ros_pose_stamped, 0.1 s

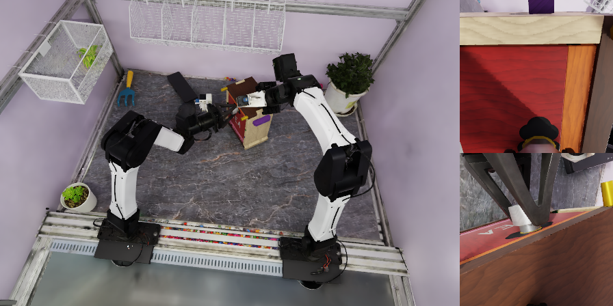R 435 -75 223, 38 51 -77, 79 24 56, 0. L 440 0 166, 56 -83 1, -2 0 100, 28. Camera -160 -30 888, 50 3 -87, 10 -100 2
right_pose: {position: {x: 0.4354, y: -0.0755, z: 0.2235}, orientation: {x: 0.513, y: 0.788, z: 0.339, w: 0.021}}
right_gripper: {position: 0.0000}
left_pose: {position: {x: 0.4396, y: 0.0005, z: 0.1660}, orientation: {x: 0.675, y: 0.200, z: 0.212, w: 0.677}}
left_gripper: {position: 0.0278}

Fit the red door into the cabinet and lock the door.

right_pose: {position: {x: 0.4352, y: -0.0752, z: 0.2235}, orientation: {x: 0.513, y: 0.788, z: 0.339, w: 0.021}}
left_pose: {position: {x: 0.4390, y: 0.0007, z: 0.1546}, orientation: {x: 0.681, y: 0.205, z: 0.208, w: 0.671}}
left_gripper: {position: 0.0000}
